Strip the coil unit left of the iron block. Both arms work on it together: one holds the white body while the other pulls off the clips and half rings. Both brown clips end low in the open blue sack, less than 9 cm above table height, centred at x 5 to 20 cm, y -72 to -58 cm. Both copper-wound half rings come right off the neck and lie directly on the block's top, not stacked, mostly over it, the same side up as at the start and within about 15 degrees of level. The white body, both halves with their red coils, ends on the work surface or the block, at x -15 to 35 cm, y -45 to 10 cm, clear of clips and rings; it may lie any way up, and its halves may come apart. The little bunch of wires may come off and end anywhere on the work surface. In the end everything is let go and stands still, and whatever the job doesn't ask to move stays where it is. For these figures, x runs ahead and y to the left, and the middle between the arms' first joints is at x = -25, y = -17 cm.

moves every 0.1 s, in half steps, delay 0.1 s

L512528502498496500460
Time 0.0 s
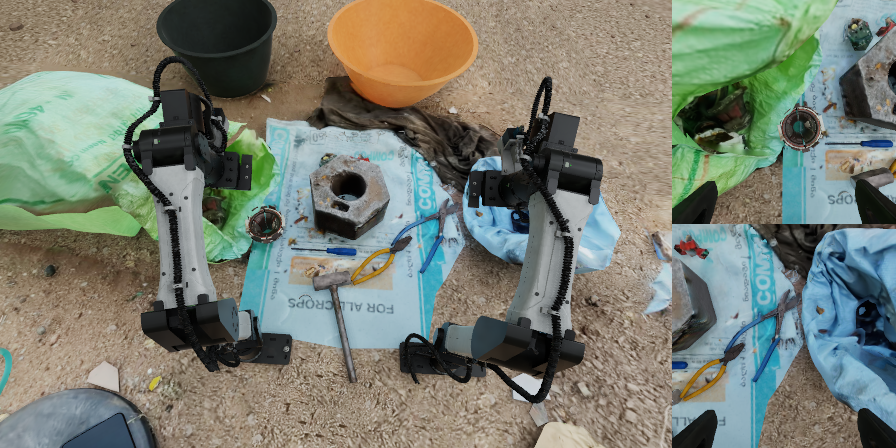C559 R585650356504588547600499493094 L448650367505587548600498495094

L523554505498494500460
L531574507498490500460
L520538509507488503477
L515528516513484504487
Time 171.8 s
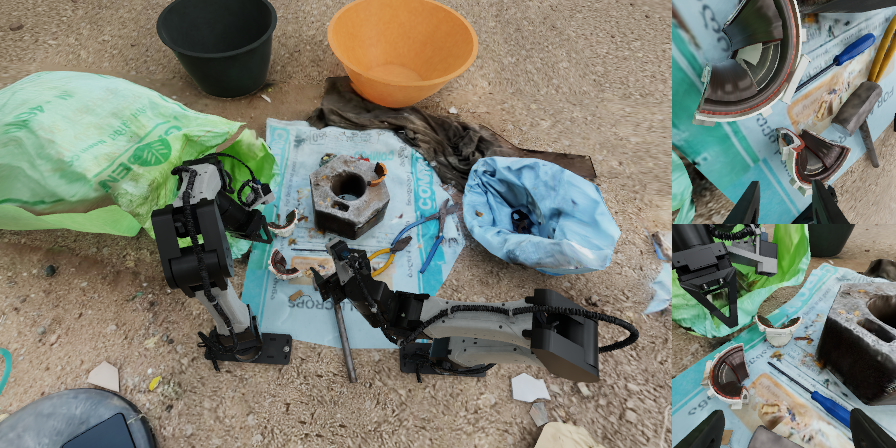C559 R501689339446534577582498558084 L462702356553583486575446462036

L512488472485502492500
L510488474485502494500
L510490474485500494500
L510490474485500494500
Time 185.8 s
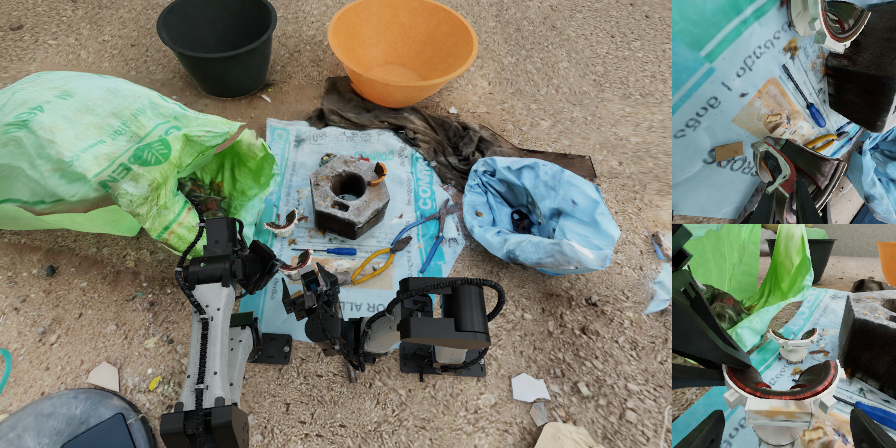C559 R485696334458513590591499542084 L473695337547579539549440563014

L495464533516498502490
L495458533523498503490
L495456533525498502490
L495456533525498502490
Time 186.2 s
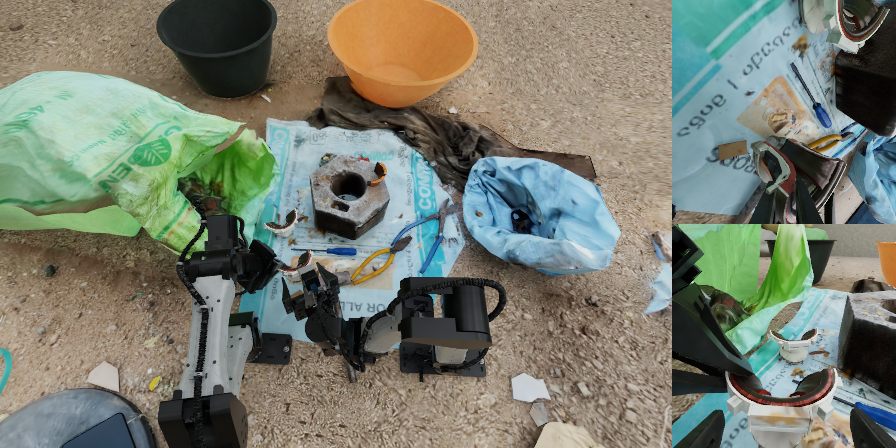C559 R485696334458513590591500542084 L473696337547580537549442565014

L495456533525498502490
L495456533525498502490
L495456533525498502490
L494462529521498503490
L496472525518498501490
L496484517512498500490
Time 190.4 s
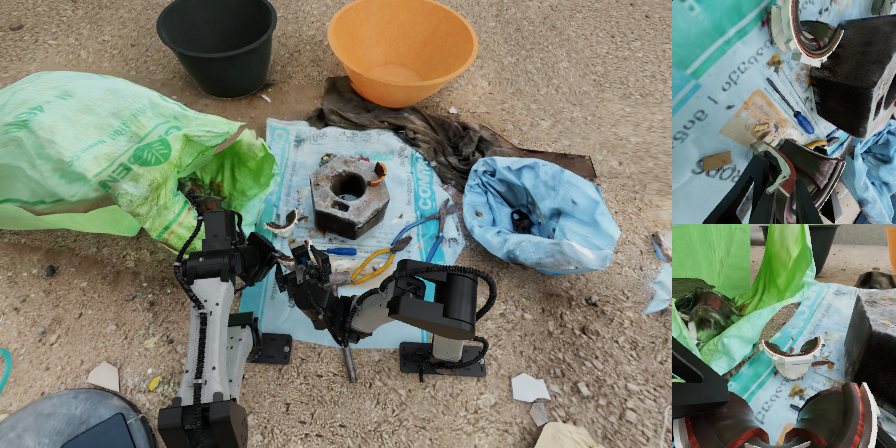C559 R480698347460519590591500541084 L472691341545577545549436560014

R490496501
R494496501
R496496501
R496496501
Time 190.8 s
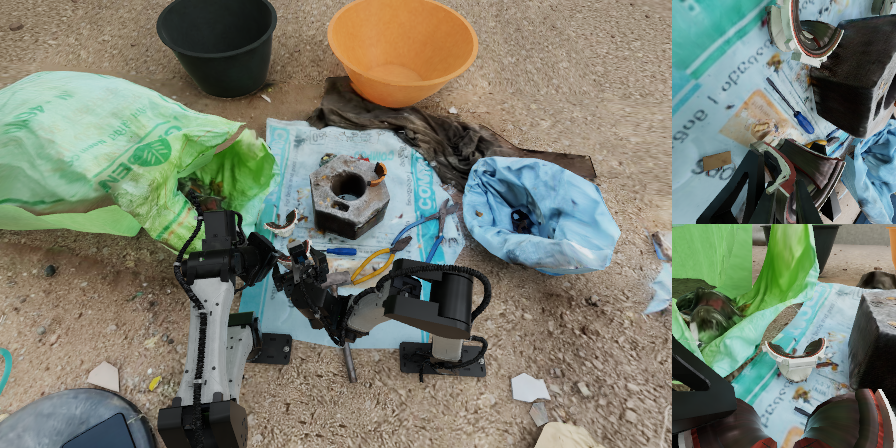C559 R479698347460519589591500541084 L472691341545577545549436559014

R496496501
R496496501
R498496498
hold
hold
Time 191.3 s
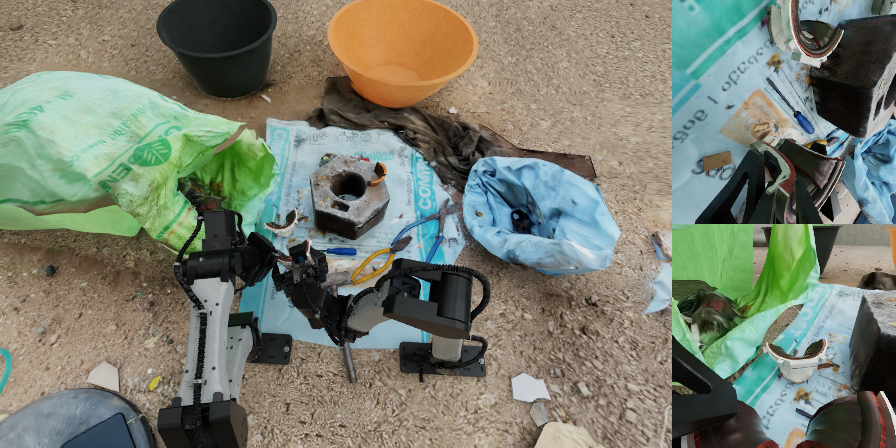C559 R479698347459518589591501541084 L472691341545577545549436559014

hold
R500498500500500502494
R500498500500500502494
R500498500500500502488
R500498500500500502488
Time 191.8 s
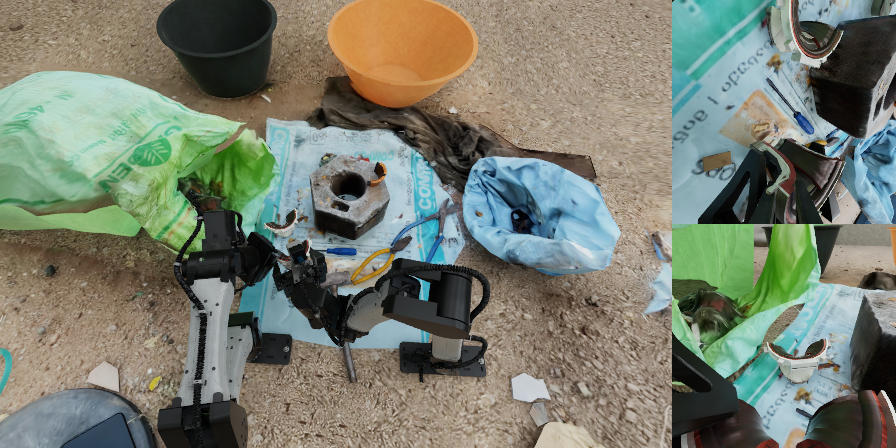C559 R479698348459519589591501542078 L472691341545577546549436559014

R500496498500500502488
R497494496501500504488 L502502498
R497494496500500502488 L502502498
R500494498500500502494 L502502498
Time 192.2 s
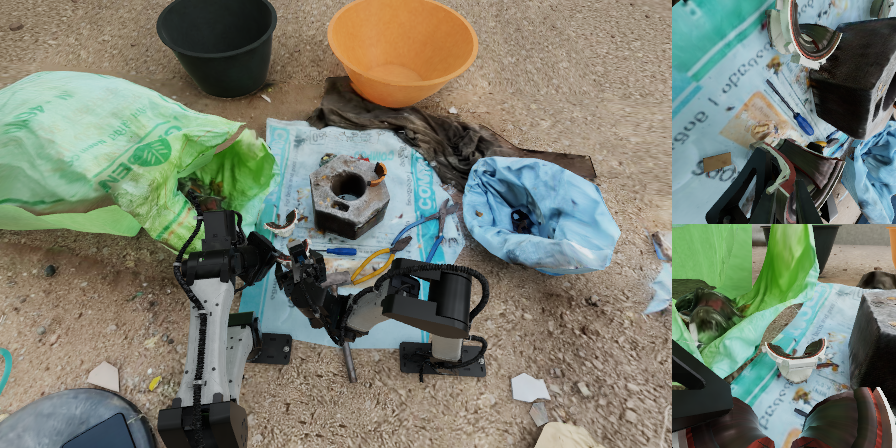C559 R479698348459519590591501541071 L472691341544577546549436559013

R500494500500500502494 L502504498
R500494498500500502494 L502502498
R500494498500500502504 L502502498
R497494496 L503502495
R500494498 L503502495
R500494498 L503502495
R500494498 L501502496
R500494498 L503502495
R500494498 L503504495
R500494498 L503504495
R500494498 L502502498
R500494498 L501502496
R500494498 L503502495
R500494498 L503504495
R500494498 L503504495
R500494498 L503502495
R500496498 L503504495
R500496500 L501504496
R500494500 L502504498
R500496500 L503504495
R500496500 L503504495
R500494500 L501502496
R500496500 L501504496
R500496500 L503504495
R500496500 L503504495
R500496500 L503504495
R503494495502510500500 L501504496
R509494493502520500500 L501504496
R512494488502530500500 L503504495
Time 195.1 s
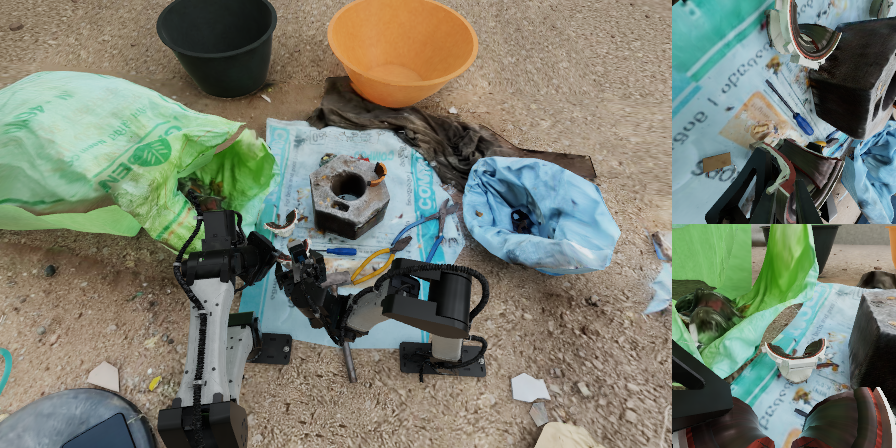C559 R479698348461519590592501539071 L472691341545577546549436559013

R514496486502536498500 L501504496
R514496484500532500500 L499504496
R517496481500528500500 L499506496
R514496484502520500500 L499506496
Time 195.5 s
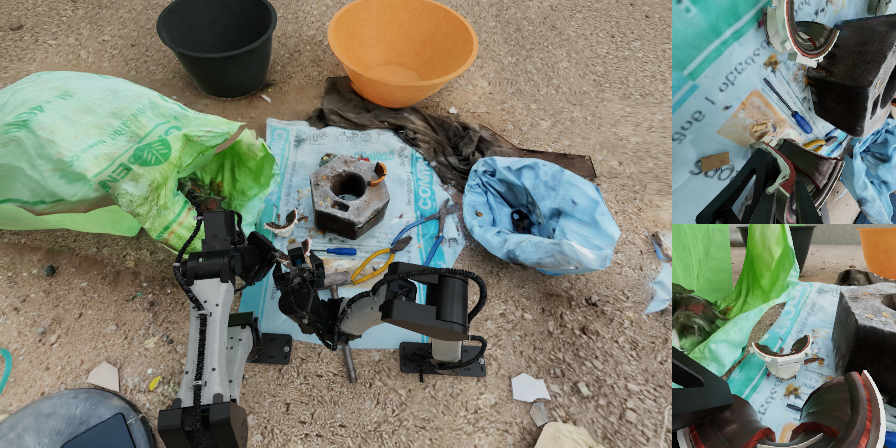C559 R480698346474519595596500526071 L472690341546576546549435559013

R518496483502514500500 L500506498
R520494483502512500500 L498506500
R520494483502510500500 L496504501
R524492482504510497500 L494504503
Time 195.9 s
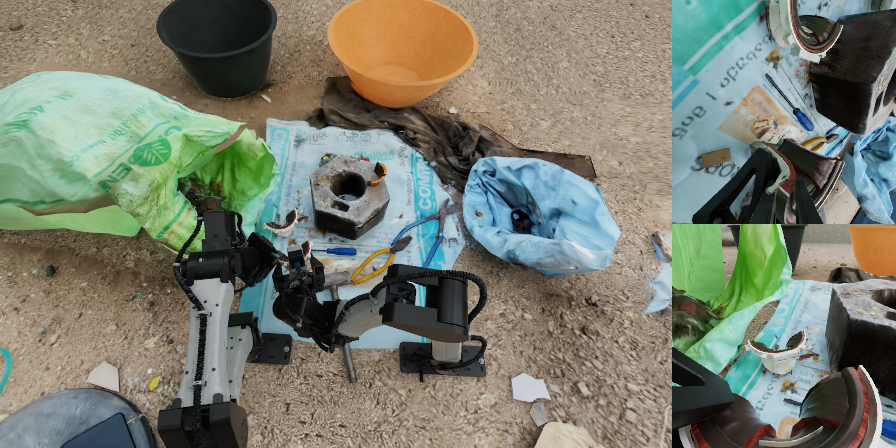C559 R481698345476519595597501524070 L473691340546577545549436559013

R528490482504508497500 L495502507
R530490481504508497500 L495502509
R531488479504506497500 L495502509
R535488477504504499500 L493502509
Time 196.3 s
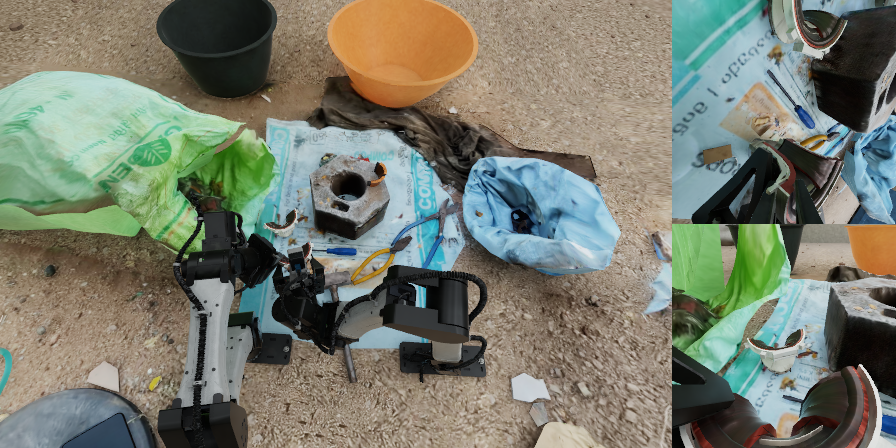C559 R481698344477519595597500523070 L473691339547577543548436560013

R535490475 L492502511
R535488475 L488502514505496505490
R535488475504504501500 L485500518507496507490
R533488477 L483500521509496509490
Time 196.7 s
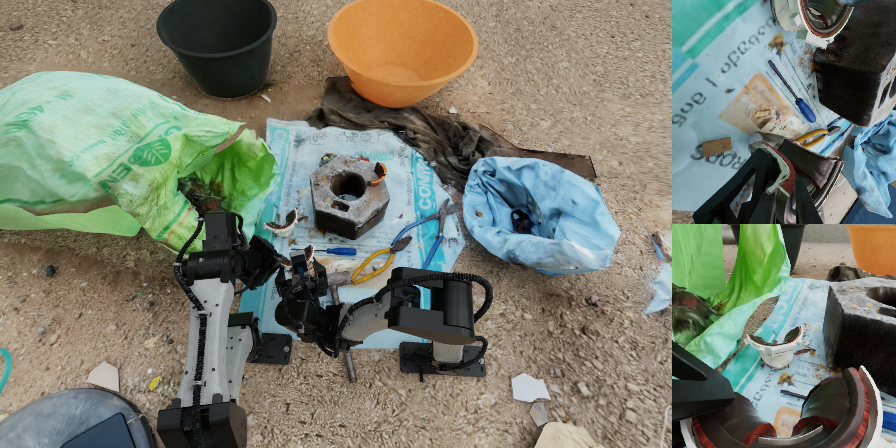C559 R483698342476520595597499525070 L475691338550577541548437561013

R535486475504502501500 L481500525509494509490
R531488479502500502500 L485500520509496509490
R530488481 L487500518507496507490
R528488482502498502500 L486500516507496507490
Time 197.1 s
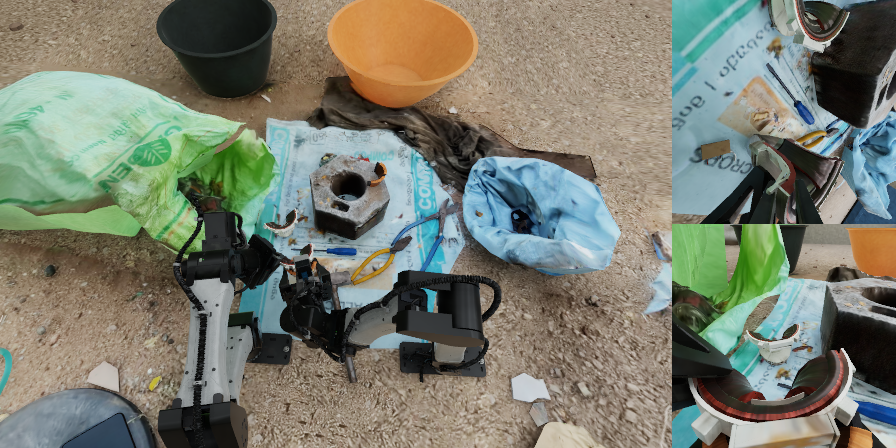C559 R485698340474519595597499526070 L474691339549576543548436560013

R525490480 L486502514505496507490
R526492482502498502500 L488502512505496507490
R520490487 L488504512505496507490
R519490493 L488504512503496508490
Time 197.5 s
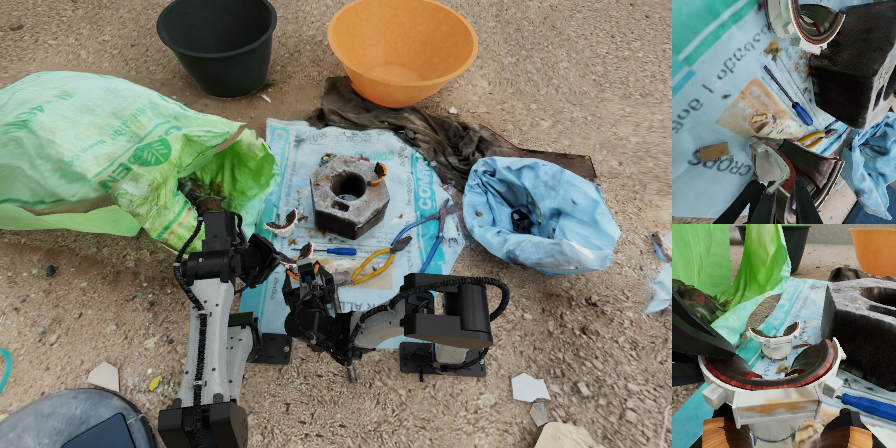C559 R487697337472519594596499528070 L474690339549576543548435559013

R515490494 L487504510503496508490
R515490494 L487504510503496506490
R515490494 L487504510503496506490
R515490494 L489504510503496506490
R515490494 L489504510503498506490
R515490494 L489504510503498506490
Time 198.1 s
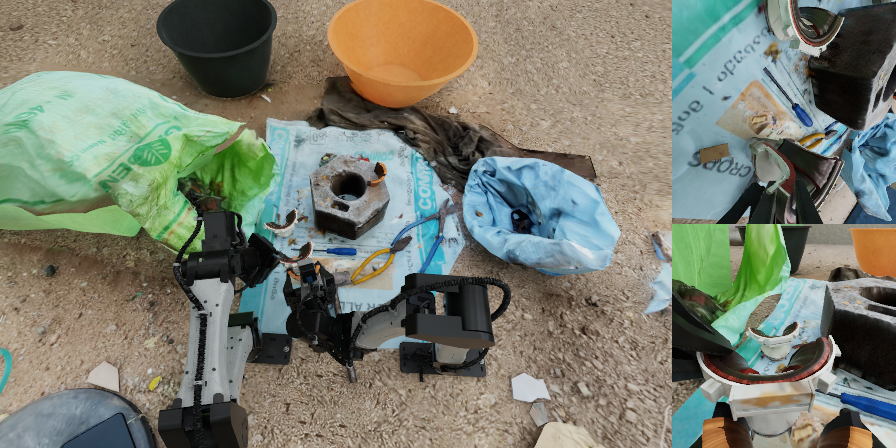C559 R487697337472519594596500529070 L474690340548576544548435559013

R514490496 L489504510503498506490
R510494501 L489502510503498506490
R508498501 L489502508503498506490
R508500501 L491504507503498506490
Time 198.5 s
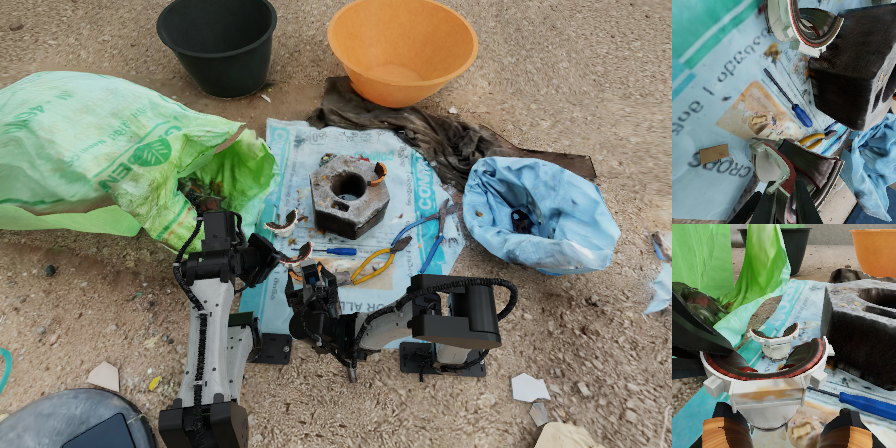C559 R487696336471518594596501529070 L473690340548576544548435559013

R509500503 L491504507503498506490
R509500503 L491504507503498506490
R509498503 L491504507503498506490
R509500503 L491504505503498506490
R509500503 L491504505503498506490
R509500503 L491504505501498506490
R509498503 L491506505501498506490
R507498503 L491506505501498506490
R506498501 L493504505503498506490
R506498501 L493504505503498506490
R506498501 L493504505
R506498501 L493506505
R506498501 L493506505
R504500501 L493506505
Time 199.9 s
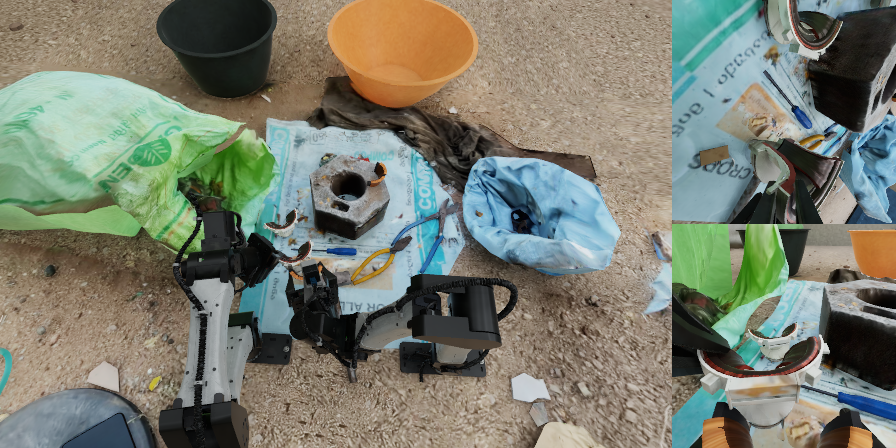C559 R488696336472518594596501529070 L473690340548576545548435559013

R504500501 L493506505
L493506505
R524486496500494500500 L493506505
R545472489500484500500 L495506505
R555452500500484500500 L494506503
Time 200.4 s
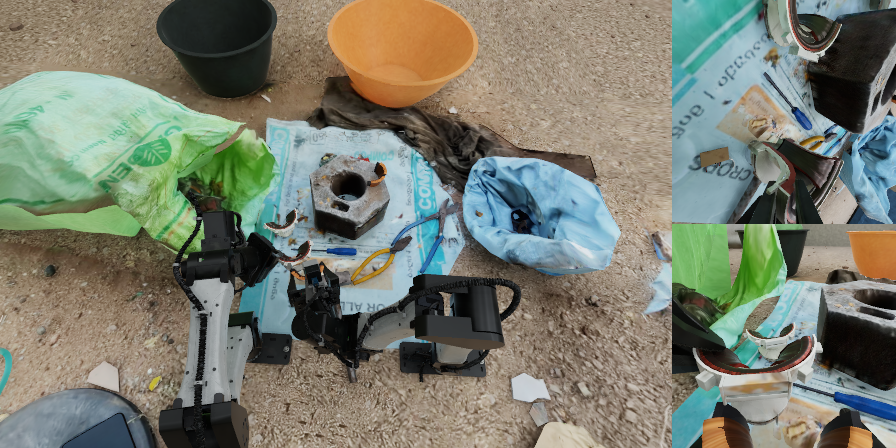C559 R491695336471518594596500529070 L473690340547576545548435559013

R546438513498484500500 L494506503
R538442525497486494500 L494506503
R527478520496488484500 L496506503
R528498526494486477500 L496506503
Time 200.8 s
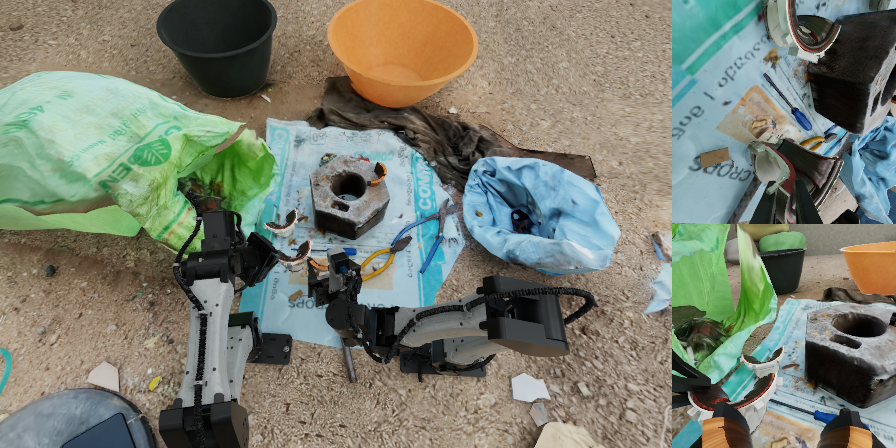C559 R501679339467512594594510532070 L473690341547576545548435559013

R532508536492484473500 L496506501
R537502543493484477500 L496506501
R532502552493482481500 L496518501
R523516557491478481500 L496532501502498502490
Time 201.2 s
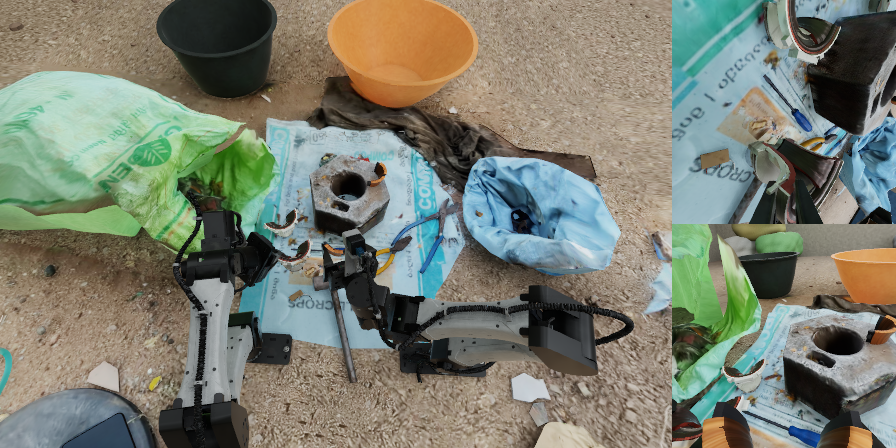C559 R509674346467514594595507532070 L472690341546576546548435559013

R517530560491478479500 L496542501
R511530559491474483500 L496548499504496501490
R507522560492472487500 L494544503507496503490
R505516562493472491500 L495544505509494503490
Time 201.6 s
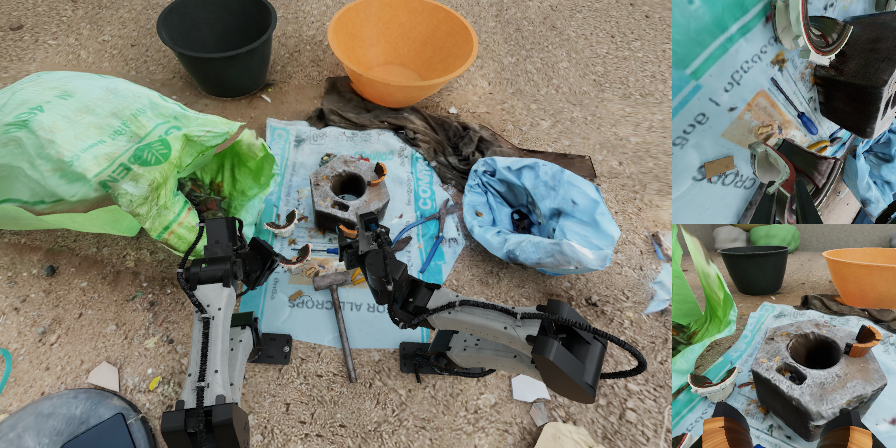C559 R516677357468519593595501532070 L472695340546575547548434558013

R501514564493472493500 L493544505506494501490
R496506569495472497500 L493544505506494501490
R492490572498472500500 L495542505506494501490
R486476571505472505500 L495530505504494499490
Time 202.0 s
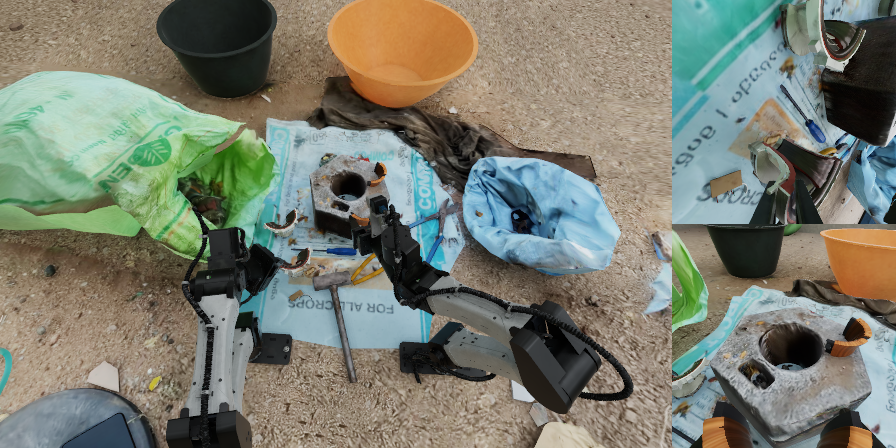C559 R524684368468528590594497535070 L472701340545573551548432555013

R479466564509474509500 L495518505
R474470554509474509500 L495510507
R474470544509478509500 L497510505
R471470537512482510500 L496512501
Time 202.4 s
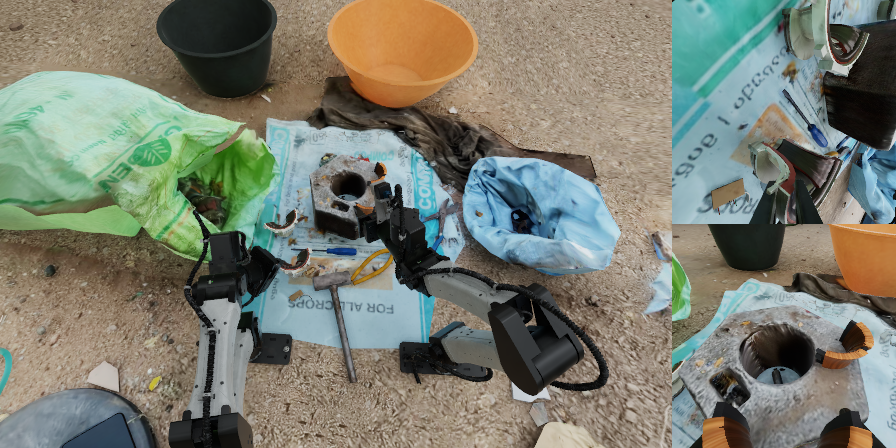C559 R526686377463531587592498540070 L472702341544572553548431554013

R470474531514484510500 L498514500
R470478529513486508500 L498514498
R474478526511488508500 L498514498
R478478526511490508500 L498514498
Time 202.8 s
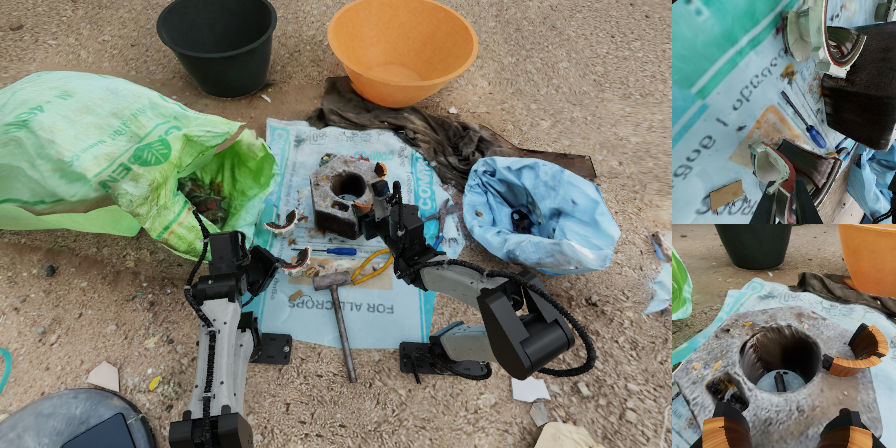C559 R525688378460531586591498542070 L472702341544572553548431554013

R478478526511490508500 L498514498
R478482528511490508500 L498514498
R481478523511490508500 L498514498
R483474521511492508500 L498514498
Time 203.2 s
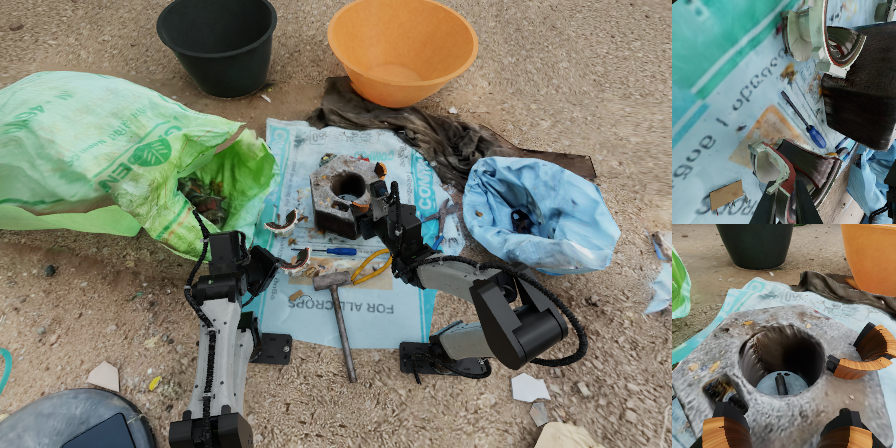C559 R524690380460531586590498543070 L472702341544572553547431554013

R485468518511492508500 L498512498
R484472516509492507500 L498508498
R484476516509492507500 L498504500
R484476516509492507500
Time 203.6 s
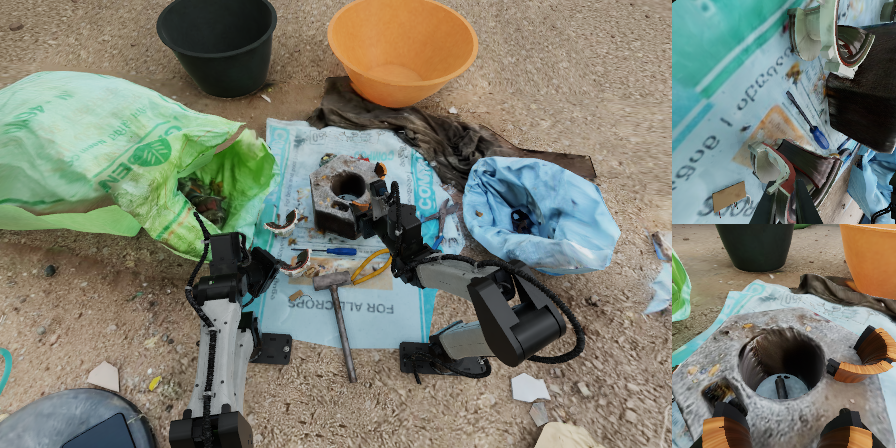C559 R524689380460529587590499543070 L472704341544573553547431556013

R484476516507492507500
R484478516507492507500
R484478516507492505500
R484478516507492505500
R484478516507492507500
R484478516507492507500
R484478516507492507500
R484478515507492507500
R484478516507492507500
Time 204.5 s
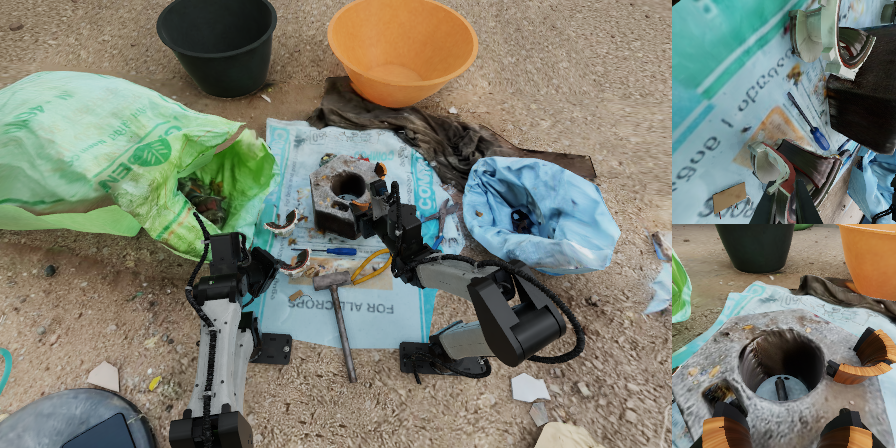C559 R524689380459528587590499543070 L472704341544573553547431556013

R486478514507492505500
R488476514507494505500
R488476514507494505500
R488476514507494505500
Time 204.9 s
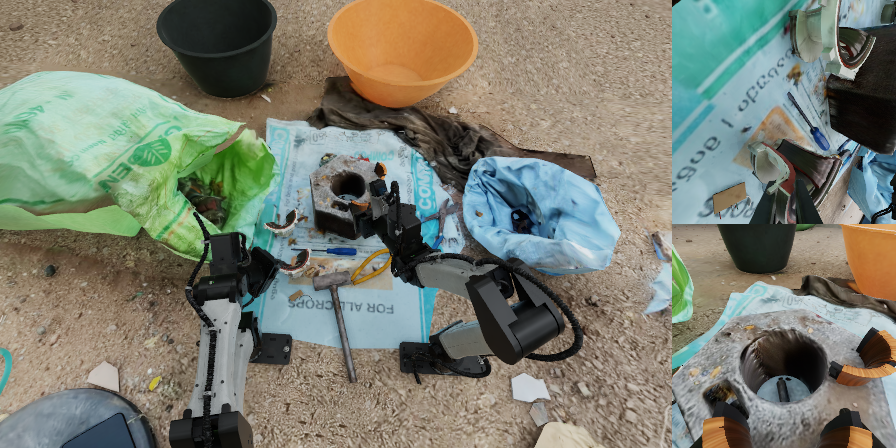C559 R523689380458528586590499544070 L472704341544573553547431556013

R488478514507494505500
R488478514507494505500
R490478512507494505500
R490478512507494505500
R490478512507494505500
R490478512507494505500
R492486513507492505500 L500510500
R496496515505492503500 L500516500
R498504510504494501500 L500520500
R497510505502494502500 L500516502
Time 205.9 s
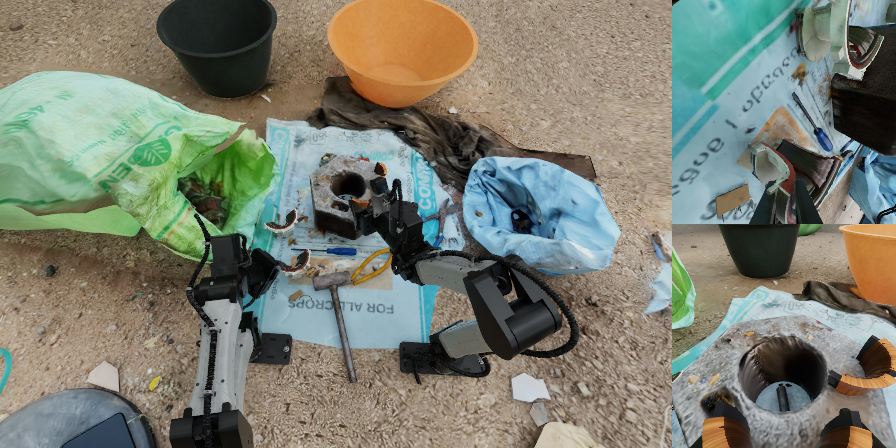C559 R523688382457526586589500545070 L472706341544573552547432556013

R494510503502494502500 L499512504
R498510500 L499506504
R498514498 L499506504
R499518496 L501508504
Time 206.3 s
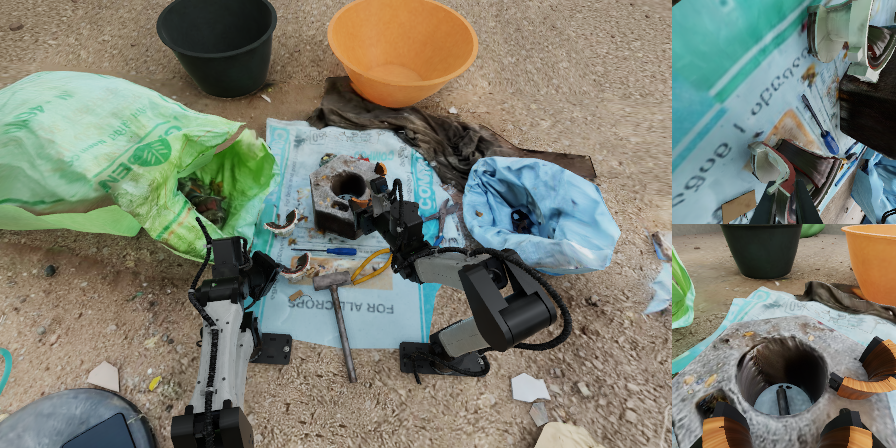C559 R523689383455525586589500546070 L471709341544573552546432557013

R499520496 L501508504
R501520494 L502504502
R501518492
R501518492
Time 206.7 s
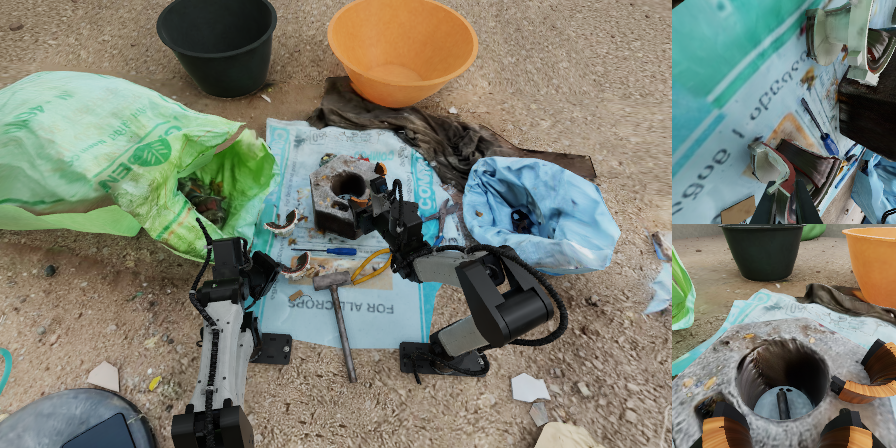C559 R523689384455524586588500547070 L471709341544572553546431556013

R503520491
R503520491
R503522491
R503522491
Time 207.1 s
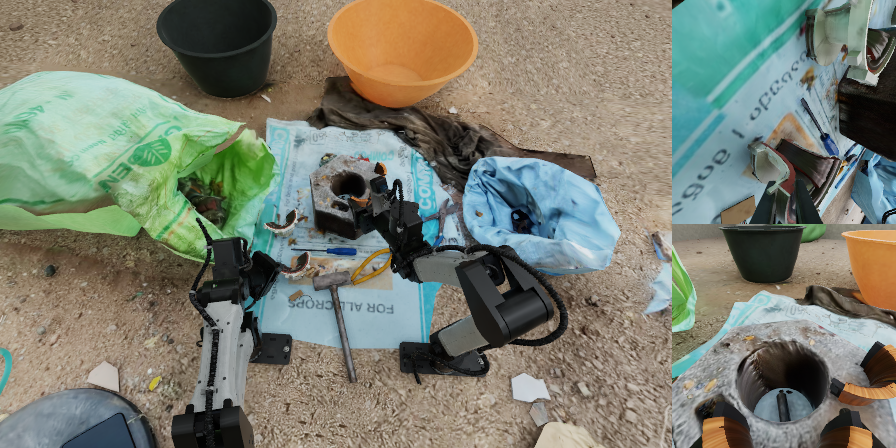C559 R523689384454523586588500547070 L471709341544572553546431556013

R503522491
R503522491
R503522491
R503522491
R501516492
R499506496
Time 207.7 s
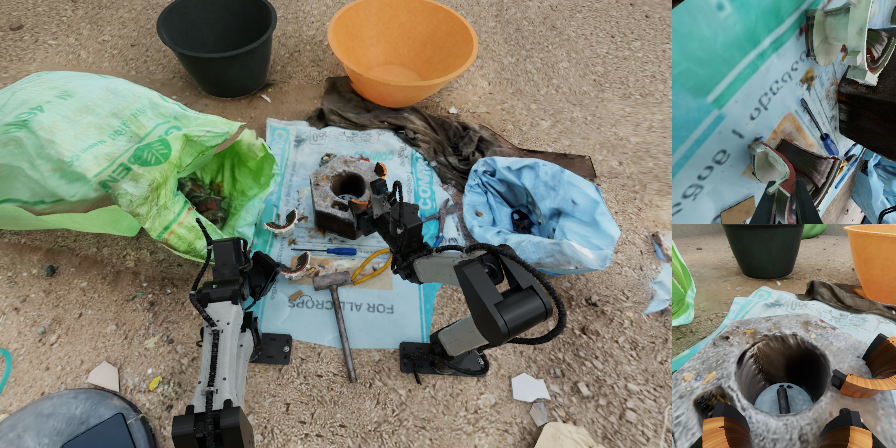C559 R523691383454525585588500547070 L471709341544572554546431556013

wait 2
R499504496 L500500498
R499508496 L500498498
R499508496
R499508496
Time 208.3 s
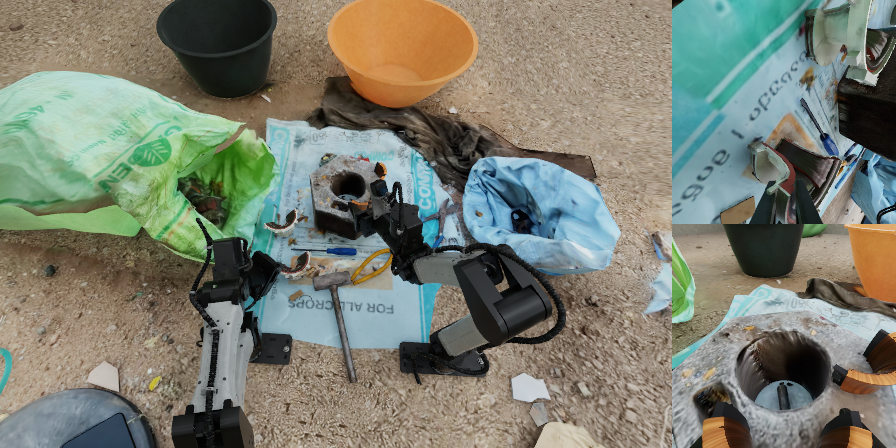C559 R523692383454525585588500547070 L471709341544572554546431555013

R500504498500500500516 L500498498498500502524
R498502498500500500516 L500498498498500502524
R498504498500500500510 L500498498498500500519
R499510496
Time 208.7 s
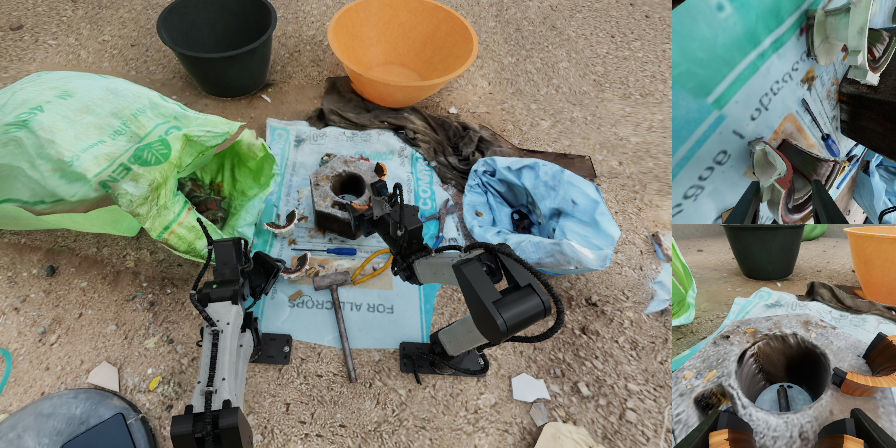C559 R523690383454522586588500547084 L471710341543573553547431555036

R499516496
R499520494493500497500
R501522494491500497500
R501524494491500495500
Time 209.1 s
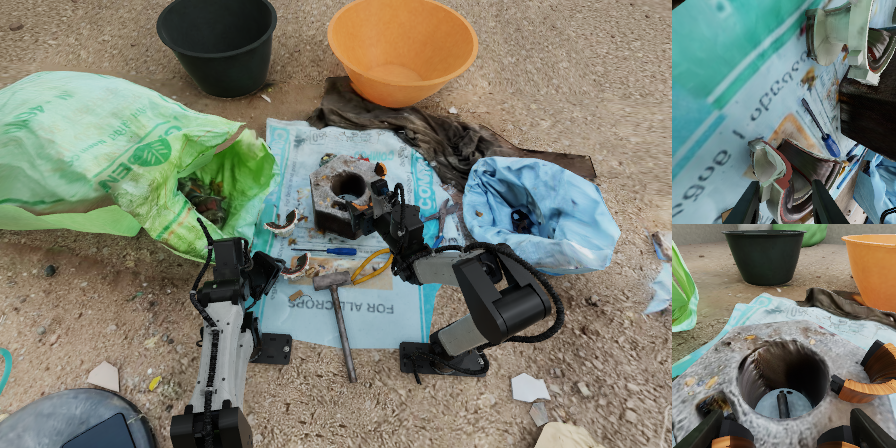C559 R523689383454521586588500547084 L471710341543573553547431555036

R512520474491500495500 L492482489
R524516456491500495500 L485466478
R533508438491500497500 L482436474
R537496434493500497500 L488410473506508499500
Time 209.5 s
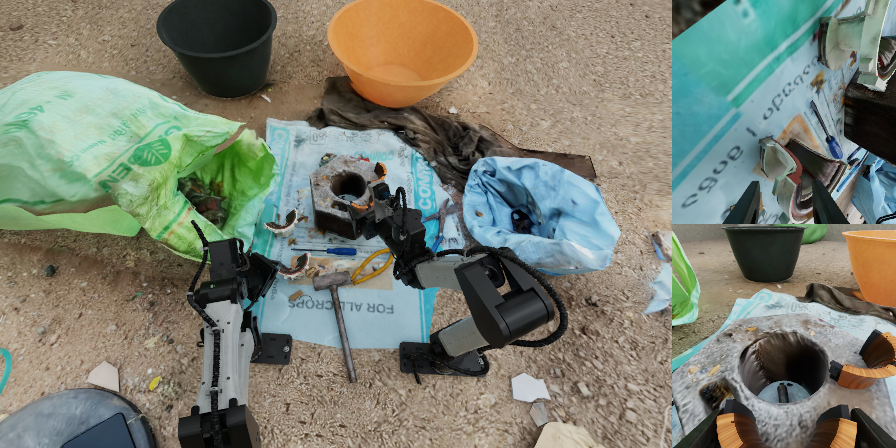C559 R525689379454521586588499547084 L468707339540574553544433560036

R537482434491500495500 L498394470506514499500
R536480432487500494500 L501392465504514497500
R530488443483500492500 L512426470499516496500
R524514454478500491500 L519462475497514494500
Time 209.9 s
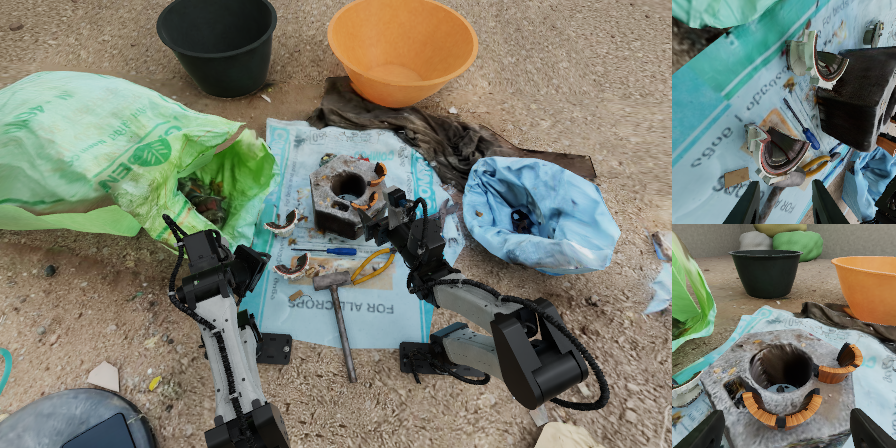C559 R530675370454511588588499547084 L464691338538573557546432557036

R515544465472498488500 L523490478497514492500
R512548474472498488500 L518492485499510494500
R511534476476500491500 L515490492501508496500
R509520478483500492500 L512488496503508495500
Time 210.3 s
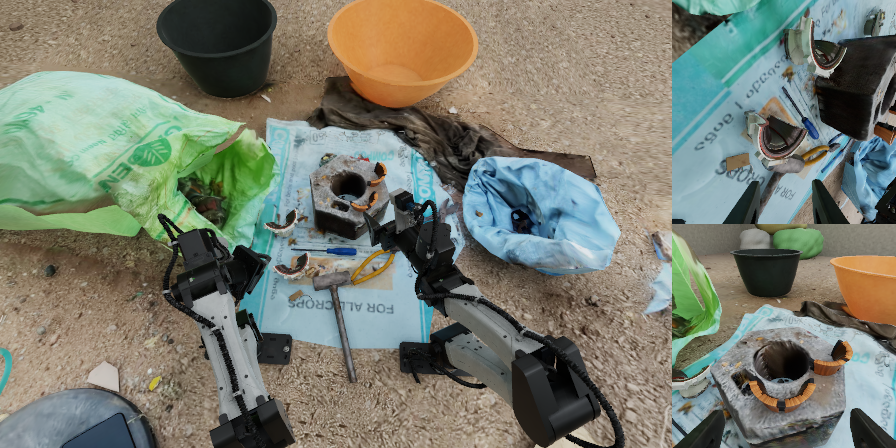C559 R532677367454518587588499547084 L465691335541574553546433558036

R509512478485500494500 L510488499503506495500
R509506480487500494500 L510488499503506495500
R508504483487500496500 L510488499503506495500
R504504489489500496500 L510488499503506495500
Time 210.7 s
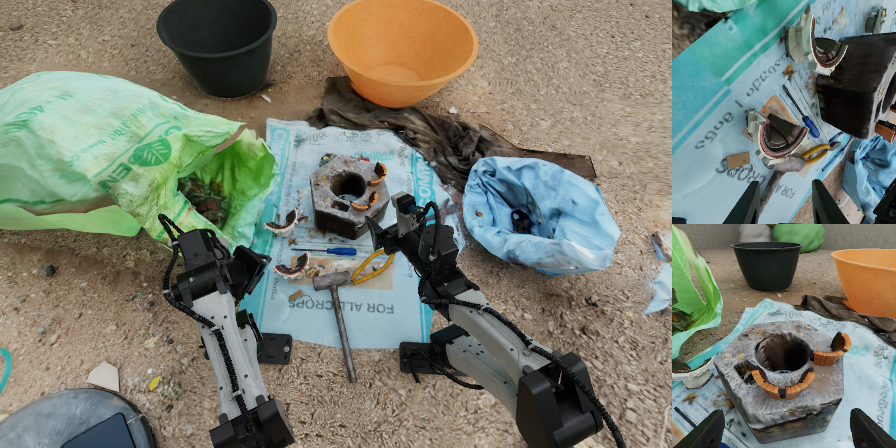C559 R533677364454520586588499547084 L465691335541574553547433558036

R503504493489500496500 L510488499503506495500
R503504495491500497500 L510488499503504495500
R503502495491500497500 L508488499503504495500
R501500496493500497500 L508488499503504495500
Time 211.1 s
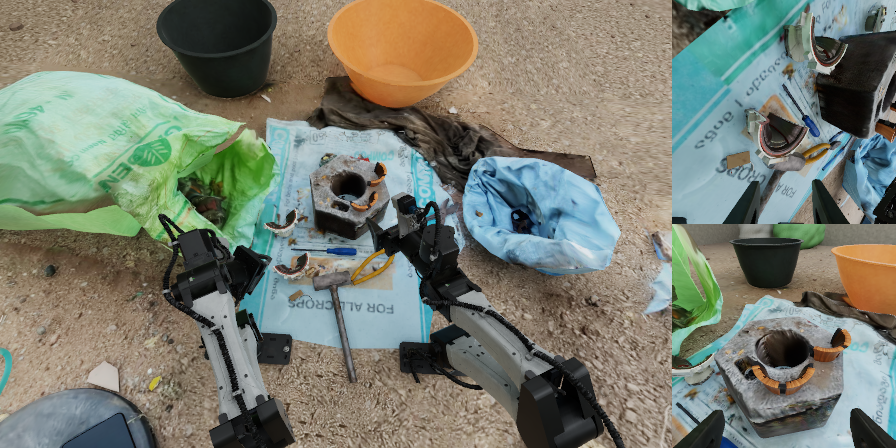C559 R534677364454521586588499547084 L465691335542574553547433557036

R501500496493500497500 L508488499503504495500
R501500496493500497500 L510488501503504495500
R501500496493500497500 L510488501504504497500
R501500496493500497500 L508488501
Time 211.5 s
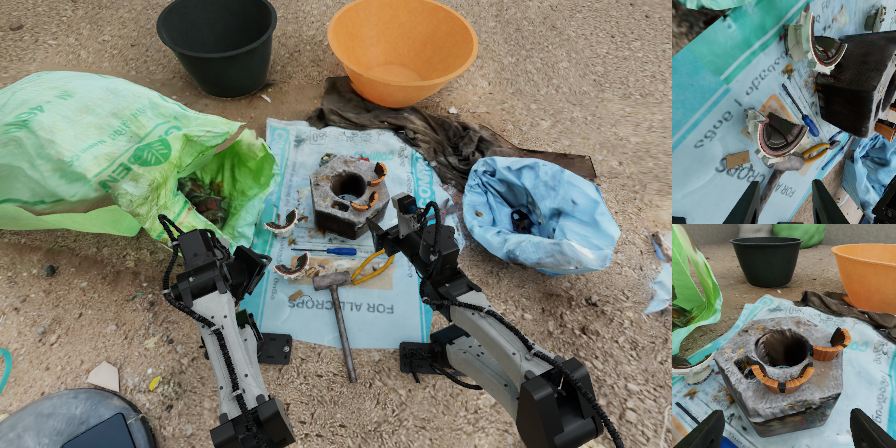C559 R534678364454522586588499547084 L466691335542574553547433557036

R501500496493500497500 L506488501
R501500496493500497500 L506488501
R501500496494500499500 L506488501
R501504496 L506488501
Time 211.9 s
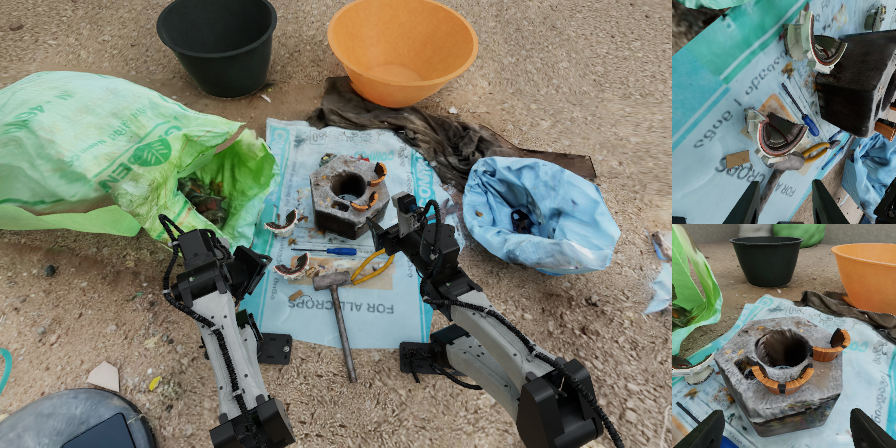C559 R534677364454522586588499547084 L466691335542574553547433557036

R501510496 L504488501
R499510496 L504488501
R500508498 L504488501
R500506498 L504488501
